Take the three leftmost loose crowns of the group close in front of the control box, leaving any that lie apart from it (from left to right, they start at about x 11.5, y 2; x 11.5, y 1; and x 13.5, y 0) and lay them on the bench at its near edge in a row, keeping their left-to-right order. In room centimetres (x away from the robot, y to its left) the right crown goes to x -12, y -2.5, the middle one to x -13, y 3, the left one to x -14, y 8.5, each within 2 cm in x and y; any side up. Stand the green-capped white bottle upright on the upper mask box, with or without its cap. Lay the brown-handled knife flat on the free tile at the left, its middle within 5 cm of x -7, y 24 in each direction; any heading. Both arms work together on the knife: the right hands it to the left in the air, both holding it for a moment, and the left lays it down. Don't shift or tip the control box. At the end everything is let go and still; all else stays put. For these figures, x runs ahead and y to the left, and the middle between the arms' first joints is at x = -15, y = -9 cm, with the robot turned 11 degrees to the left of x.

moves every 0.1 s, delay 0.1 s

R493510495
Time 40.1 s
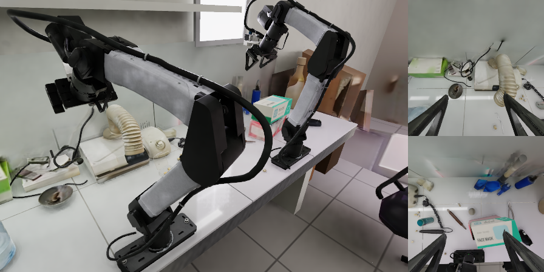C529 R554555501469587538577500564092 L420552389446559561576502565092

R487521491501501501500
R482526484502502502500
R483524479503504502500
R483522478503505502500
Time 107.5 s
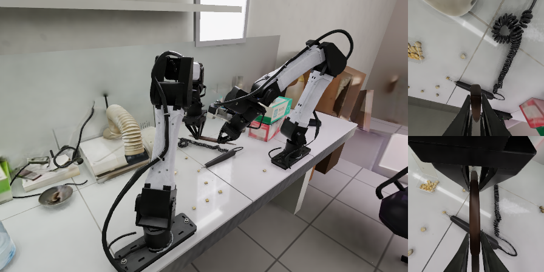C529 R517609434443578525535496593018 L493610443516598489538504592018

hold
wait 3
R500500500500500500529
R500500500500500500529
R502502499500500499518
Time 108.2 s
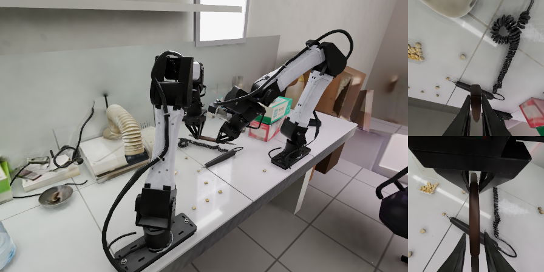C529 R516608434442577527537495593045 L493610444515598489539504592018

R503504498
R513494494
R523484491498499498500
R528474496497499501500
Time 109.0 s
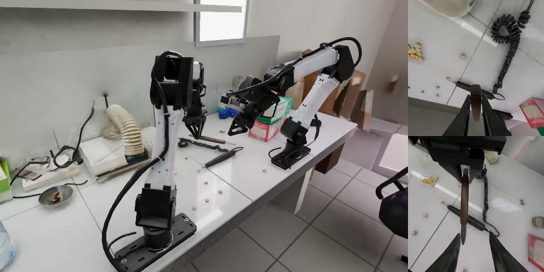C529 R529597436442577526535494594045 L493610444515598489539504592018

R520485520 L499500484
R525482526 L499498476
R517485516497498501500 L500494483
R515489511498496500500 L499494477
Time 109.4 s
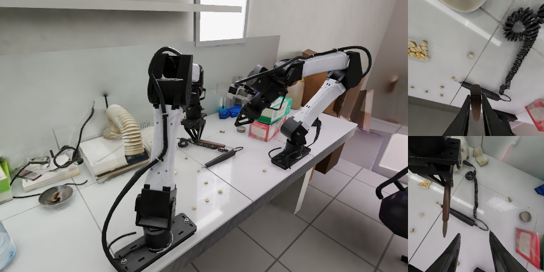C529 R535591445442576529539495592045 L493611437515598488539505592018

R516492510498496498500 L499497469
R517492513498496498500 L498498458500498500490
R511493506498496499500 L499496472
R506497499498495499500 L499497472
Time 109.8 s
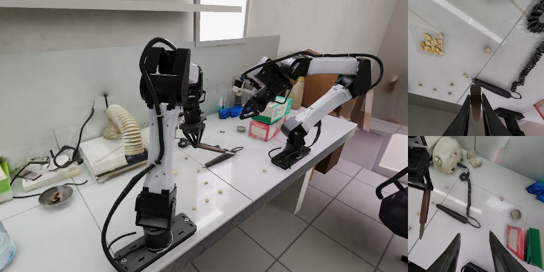C529 R540588450442576529539495592045 L493610426515598489539504592018

R503501495498495498500 L499500468
R503503496498497498500 L498501458
R503503496497498498500 L499498473
R503503497497498498500 L498499473501497500490
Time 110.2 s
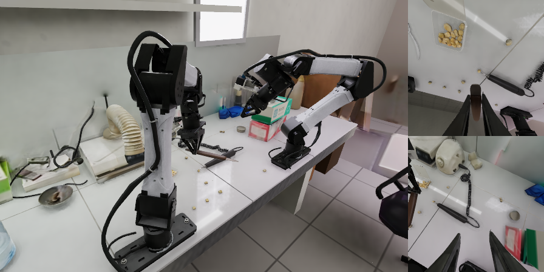C529 R540588449442577527536495593045 L492610414515598489539504592018

R502502497 L498501468
R501500497 L498501458
R500500498 L499499473
L497501473
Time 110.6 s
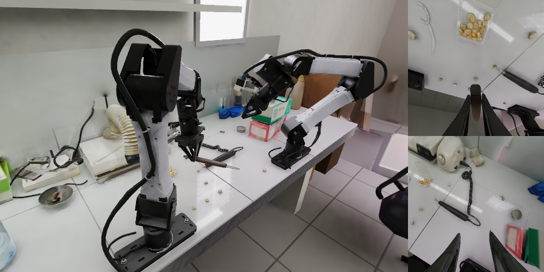C529 R541588449442578525535496594045 L492609403516598491538503593018

L495503467
L494503459498498500490
L496501473
L489503474499496500490
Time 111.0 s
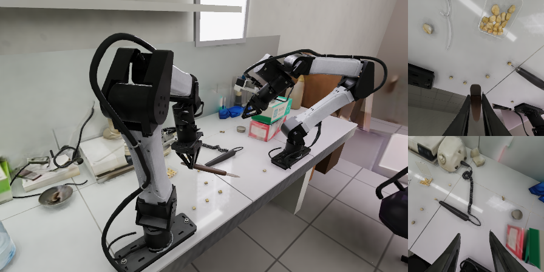C529 R541588449442578525535496594045 L490609393516598492537501593018

L482505471498494500490
L476504465498493500490
L482503477498494500490
L477504483498494500490
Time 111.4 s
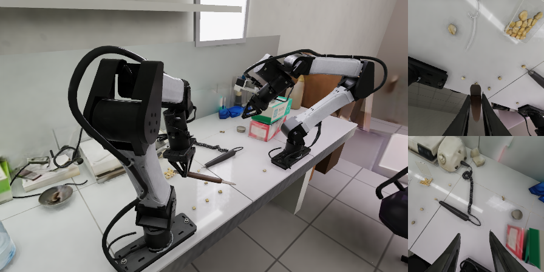C529 R541588449442578525535496594045 L485610383517598493531501595018

L468506485498491500490
L460507481498490500490
L473505486499495500490
L473506487498496500490
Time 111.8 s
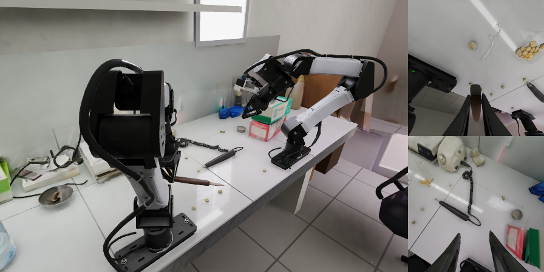C529 R541588449442578525535496594045 L475611378518598496519501598018

L467507487498495500490
L459508484497492500490
L472507488498497500490
L473509487498498499490
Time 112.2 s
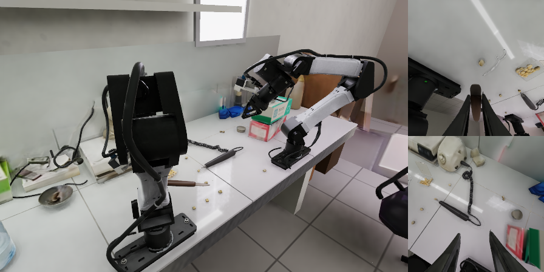C529 R541588449442578525535496594045 L464612375519598498508500600018

L468513485497496499490
L461515483497493499490
L472512487497498500490
L473514486497498500490
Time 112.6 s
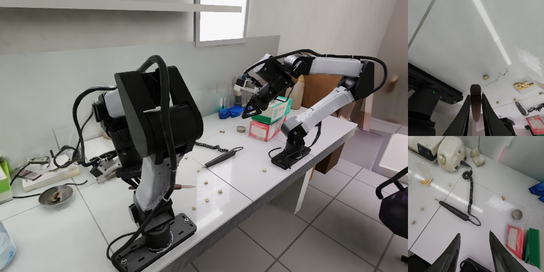C529 R541588449442578525535496594045 L454615372520598500498501600018

L469517484497496500490
L465519481496493499490
L475515483496496499490
L481517487497499499490
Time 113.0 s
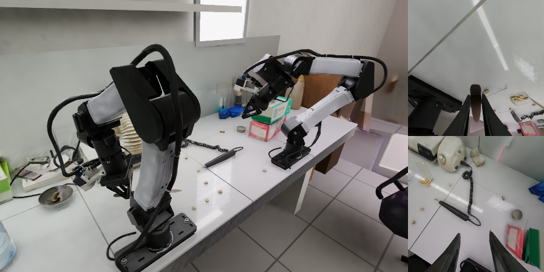C529 R541588449442578525535496594045 L445619368520598501490501599018

L484519490497499499490
L486521489497499498490
L490518488496499498490
L492514489497499498490
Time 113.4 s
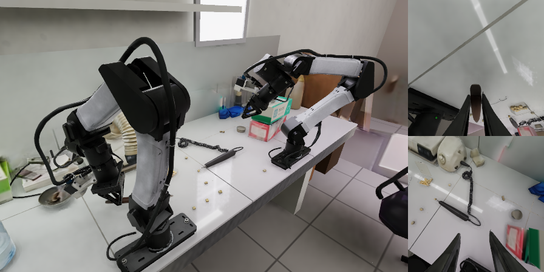C529 R541588449442578525535496594045 L440624367519598503488500599018

L495514491497499498490
L497514492497500499490
L499514492496500498490
L499513492496499498490
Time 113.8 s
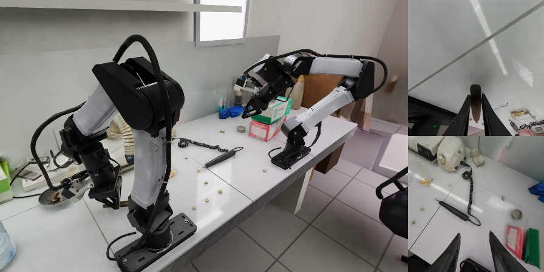C529 R541588449442578525535496594045 L438627367519598503488500599018

L499514492496499498490
L499512491497499499490
L500509491497499498490
L500507492497499498490
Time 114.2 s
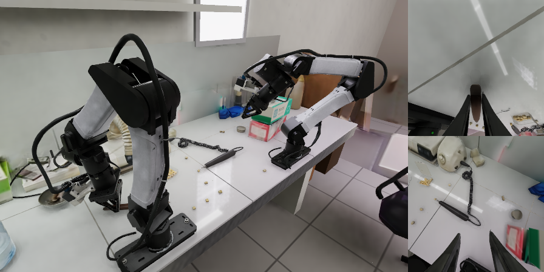C529 R541588449442578525535496594045 L438629367519598502488500599018

L500506493497500498490
L500505493497499499490
L500505493497499499490
L499505493497499499490
L499504494497499499490
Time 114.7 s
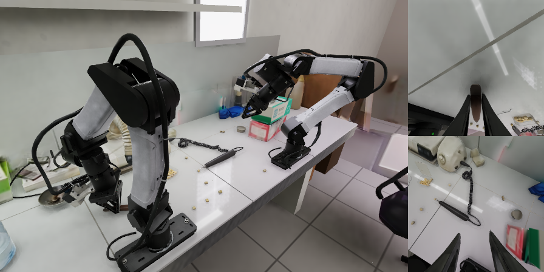C529 R541588449442578525535496594045 L438630366520598501488501599018

L500503495
L500501497
hold
hold
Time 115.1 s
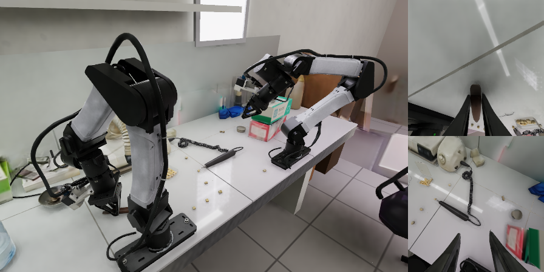C529 R541588449442578525535496594045 L438631365520598500487503599018

hold
hold
L500501500500500500514
L500501500500500500513
L500501500500500500521
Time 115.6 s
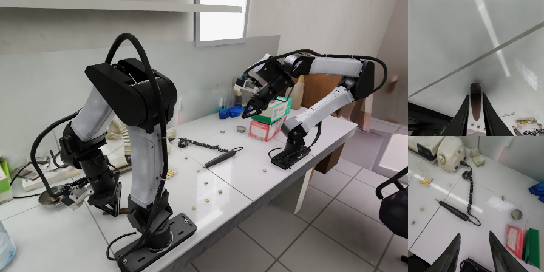C529 R541588449442578525535496594045 L438631365520598500487503599029

L500501500500500500513
L500486500500500500506
L500472500
L491450500
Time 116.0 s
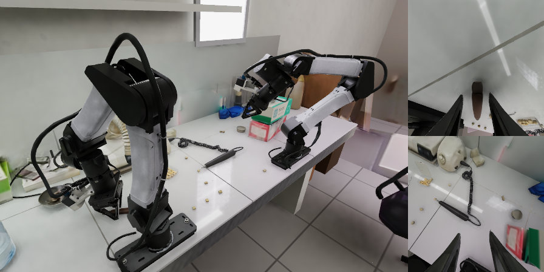C529 R541588449442578525535496594045 L441629363525597497488506599042

L478435503504500506500
L474439502504501507500
L476448500504502506500
L483468500502502505500
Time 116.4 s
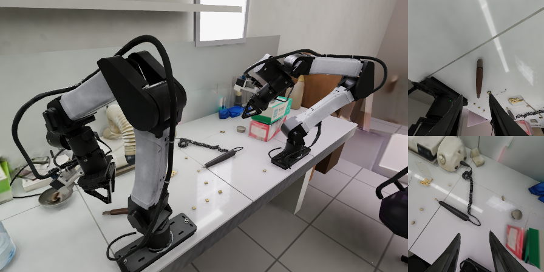C529 R541588449442578525535496594045 L436610363524597499486505599042

L488483501502502505500
L494491501501501503500
L496492501
L496492502
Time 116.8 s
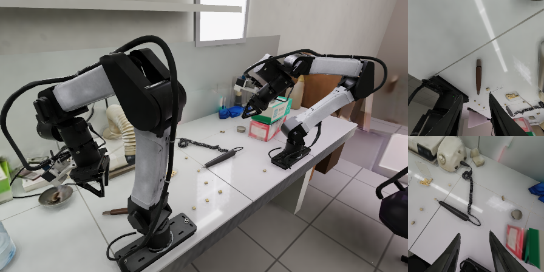C529 R541588449442578525535496594045 L434608362522598499487504599042

L495493502501500503500
L496494502
L498496501
L499497501
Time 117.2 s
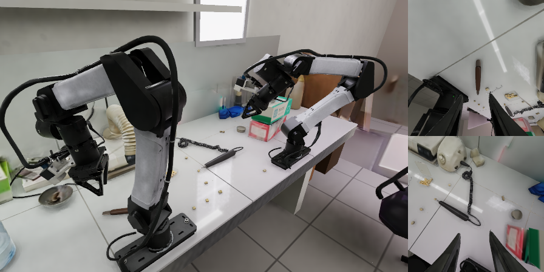C529 R541588449442578525535496594045 L433607363520598500487503599042

L499498501
hold
hold
hold
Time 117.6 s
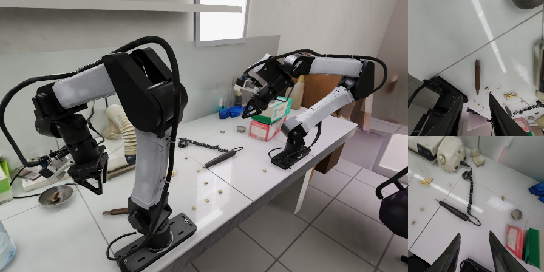C529 R541588449442578525535496594045 L433606363520598500487503599042

hold
hold
hold
hold
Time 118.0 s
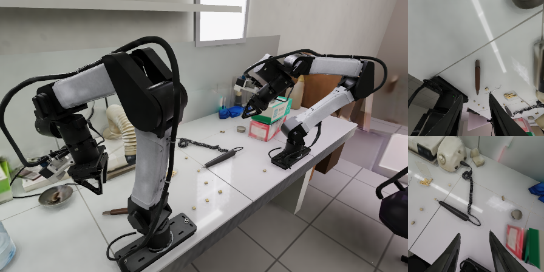C529 R541588449442578525535496594045 L433606363520598500487503599042

hold
hold
hold
hold
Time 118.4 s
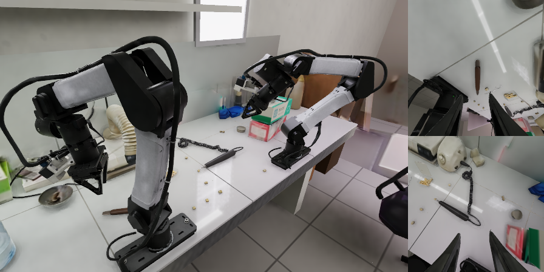C529 R541588449442578525535496594045 L433606363520598500487503599042

hold
hold
hold
hold
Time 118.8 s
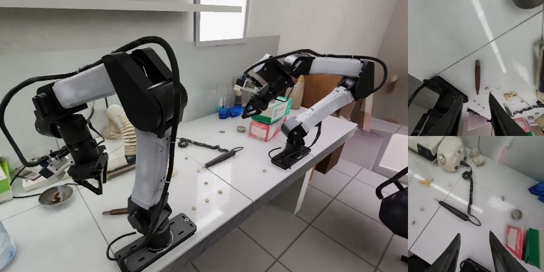C529 R541588449442578525535496594045 L433606363520598500487503599042

done
